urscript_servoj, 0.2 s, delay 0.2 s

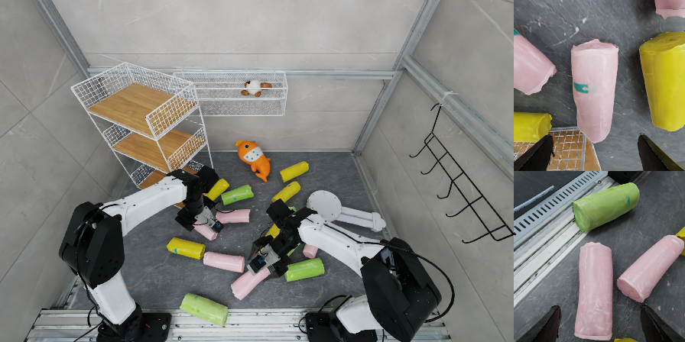R joints 34 88 51 -50 -43 -95, 145 -63 101, -35 59 -73, 78 61 12, 70. L joints -29 108 81 -63 -10 96, 318 161 92, 9 14 -99, -82 57 1, 78. Camera -47 -54 801, 64 0 -77, 0 -100 0
servoj([0.6014, 1.5311, 0.8955, -0.8662, -0.7536, -1.6525]) # right
rq_move(51) # right
servoj([-0.5025, 1.8780, 1.4183, -1.1080, -0.1709, 1.6794]) # left
rq_move(30) # left

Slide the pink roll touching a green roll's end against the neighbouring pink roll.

servoj([0.5989, 1.5882, 0.8133, -0.7102, -0.7602, -1.6434]) # right
rq_move(54) # right
servoj([-0.4965, 1.9114, 1.3342, -0.9846, -0.1700, 1.6823]) # left
rq_move(31) # left
